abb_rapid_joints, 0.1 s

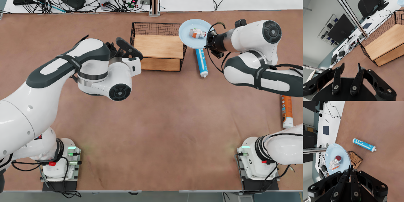R joints 20 -20 12 -151 9 165 88, 461 -241 304, 48 26 -84, -73 -40 -55, 4. L joints 9 -27 -60 -143 57 145 -61, 436 192 332, 85 17 -50, -24 -72 -65, 52. Camera -89 22 1038, 35 1 -94, -1 -100 -1
T_ROB_R: MoveAbsJ [20.5,-20.3,12.3,-150.9,8.5,164.8,87.7], vmax, fine, tool0;
T_ROB_R: g_MoveTo 4.3;
T_ROB_L: MoveAbsJ [8.9,-27.3,-60.2,-143.0,57.1,144.9,-60.6], vmax, fine, tool0;
T_ROB_L: g_MoveTo 52.0;

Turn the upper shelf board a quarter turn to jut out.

T_ROB_R: MoveAbsJ [22.7,-30.0,3.9,-158.6,10.5,162.7,80.4], vmax, fine, tool0;
T_ROB_R: g_MoveTo 0.0;
T_ROB_L: MoveAbsJ [21.6,-28.9,-78.5,-141.6,71.3,144.1,-70.6], vmax, fine, tool0;
T_ROB_L: g_MoveTo 52.1;
